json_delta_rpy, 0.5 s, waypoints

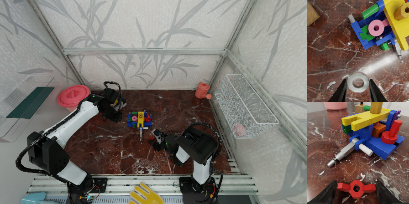R 267 -54 25, 61 71 -37, 76 -66 -1, 65. L 337 165 157, 22 -13 -97, -49 -87 1, 31. Camera -53 -57 797, 64 0 -77, 0 -100 0

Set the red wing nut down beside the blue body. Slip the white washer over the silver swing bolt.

{"right": {"position": {"x": -11.6, "y": -13.4, "z": 12.4}, "rotation": {"roll": -3.3, "pitch": 3.2, "yaw": -0.1}}, "left": {"position": {"x": 0.0, "y": -0.1, "z": 0.0}, "grip": 0.22}}
